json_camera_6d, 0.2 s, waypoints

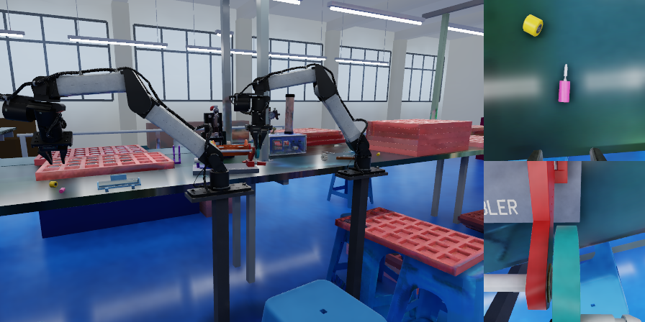R 66 -59 1233, -1 98 17, 99 -1 15, 10. L -582 -2 957, -20 77 60, 93 -5 37, 29. Camera 288, 0 -98 -18
{"right": {"position": [0.066, -0.059, 1.233], "rotation": [-0.153, -0.173, 0.973, 0.988, -0.015, 0.153], "gripper": 0.010}, "left": {"position": [-0.582, -0.002, 0.957], "rotation": [-0.320, -0.632, 0.705, 0.927, -0.054, 0.372], "gripper": 0.029}}

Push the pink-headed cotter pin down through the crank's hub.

{"right": {"position": [0.066, -0.059, 1.233], "rotation": [-0.153, -0.175, 0.973, 0.988, -0.013, 0.153], "gripper": 0.000}, "left": {"position": [-0.585, 0.020, 0.957], "rotation": [-0.337, -0.628, 0.701, 0.925, -0.081, 0.371], "gripper": 0.029}}
